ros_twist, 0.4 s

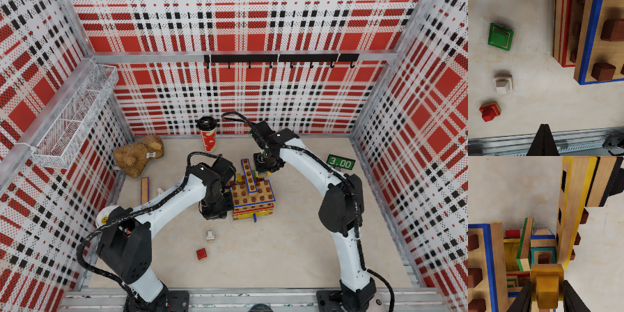R 438 -64 152, 33 3 -94, 15 -99 2, 31. L 247 93 134, 1 -21 -98, 15 -97 21, 0. Camera -122 57 899, 64 0 -77, -1 -100 -1

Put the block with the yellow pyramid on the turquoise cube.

right_twist: {linear: {x: -0.003, y: 0.001, z: -0.001}, angular: {x: -0.01, y: 0.00, z: 0.01}}
right_gripper: {position: 0.017}
left_twist: {linear: {x: -0.041, y: 0.063, z: -0.074}, angular: {x: 0.32, y: -0.31, z: -0.04}}
left_gripper: {position: 0.000}
